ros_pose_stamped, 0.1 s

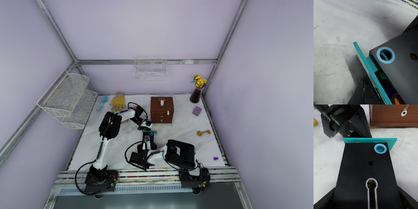R 204 8 31, 82 -3 -58, -3 -100 1, 87. L 326 -1 16, -40 -69 -61, -86 50 -1, 1. Camera -109 -49 904, 63 -2 -78, -3 -100 0
right_pose: {position: {x: 0.2036, y: 0.0083, z: 0.0312}, orientation: {x: 0.888, y: -0.012, z: 0.459, w: 0.010}}
right_gripper: {position: 0.0869}
left_pose: {position: {x: 0.3256, y: -0.0015, z: 0.0161}, orientation: {x: 0.444, y: -0.778, z: 0.226, w: 0.383}}
left_gripper: {position: 0.0010}

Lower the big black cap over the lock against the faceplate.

right_pose: {position: {x: 0.2078, y: 0.0081, z: 0.0309}, orientation: {x: 0.889, y: -0.016, z: 0.458, w: 0.016}}
right_gripper: {position: 0.0806}
left_pose: {position: {x: 0.3256, y: -0.0014, z: 0.0161}, orientation: {x: 0.444, y: -0.778, z: 0.226, w: 0.383}}
left_gripper: {position: 0.0018}
